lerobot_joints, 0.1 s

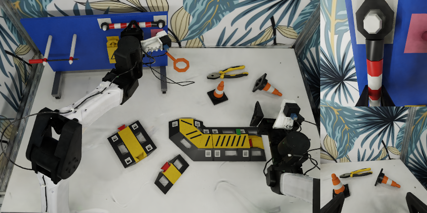R joints -8 82 12 66 -3 1, 366 -343 160, 99 -7 -8, -8 -100 -2, 91. L joints -27 121 93 29 -29 90, 596 99 285, 100 4 -1, -1 0 -100, 16. Camera -10 -2 861, 48 2 -88, 1 -100 -2
{"right_j1.pos": -7.5, "right_j2.pos": 82.4, "right_j3.pos": 12.5, "right_j4.pos": 66.3, "right_j5.pos": -2.6, "right_j6.pos": 1.1, "right_grip.pos": 100, "left_j1.pos": -26.6, "left_j2.pos": 121.3, "left_j3.pos": 92.8, "left_j4.pos": 28.6, "left_j5.pos": -29.0, "left_j6.pos": 89.7, "left_grip.pos": 17}

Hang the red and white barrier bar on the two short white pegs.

{"right_j1.pos": -7.5, "right_j2.pos": 82.4, "right_j3.pos": 12.5, "right_j4.pos": 66.3, "right_j5.pos": -2.6, "right_j6.pos": 1.1, "right_grip.pos": 100, "left_j1.pos": -26.6, "left_j2.pos": 121.3, "left_j3.pos": 92.9, "left_j4.pos": 28.4, "left_j5.pos": -29.0, "left_j6.pos": 89.6, "left_grip.pos": 6}
